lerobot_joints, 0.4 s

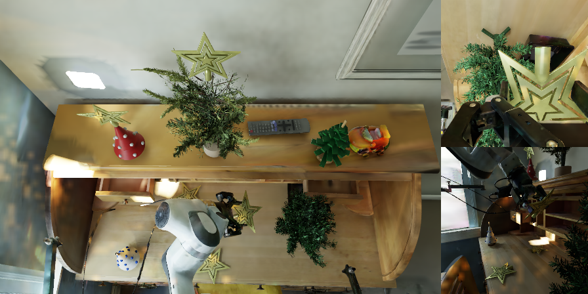R joints 28 1 -4 -123 -47 119 119, 560 85 300, 29 -57 -77, 93 37 7, 68. Camera 295 53 1413, 40 12 -91, 20 -98 -4
{"j1.pos": 27.7, "j2.pos": 0.8, "j3.pos": -4.5, "j4.pos": -123.1, "j5.pos": -47.3, "j6.pos": 118.6, "j7.pos": 119.4, "grip.pos": 82}

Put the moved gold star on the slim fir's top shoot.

{"j1.pos": 28.3, "j2.pos": -5.5, "j3.pos": -2.6, "j4.pos": -125.3, "j5.pos": -66.8, "j6.pos": 108.0, "j7.pos": 120.7, "grip.pos": 33}
